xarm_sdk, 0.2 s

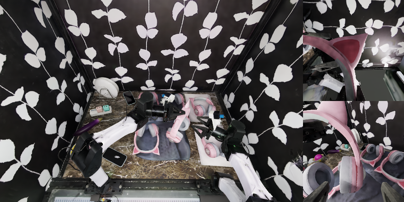R 271 -196 261, 57 82 -9, 78 -57 -25, 79. L 255 -94 365, -13 -99 1, -2 1 100, 15. Camera -109 58 897, 64 -1 -77, 0 -100 2
right.set_servo_cartesian([270.7, -196.0, 260.6, -109.7, -74.5, -15.6])
right.set_gripper_position(730)
left.set_servo_cartesian([254.6, -94.4, 364.6, 89.6, -1.5, -7.7])
left.set_gripper_position(140)

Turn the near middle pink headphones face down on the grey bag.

right.set_servo_cartesian([263.7, -191.8, 265.3, -106.3, -75.9, -17.0])
right.set_gripper_position(733)
left.set_servo_cartesian([249.9, -83.6, 400.9, 84.3, -3.6, -5.7])
left.set_gripper_position(0)
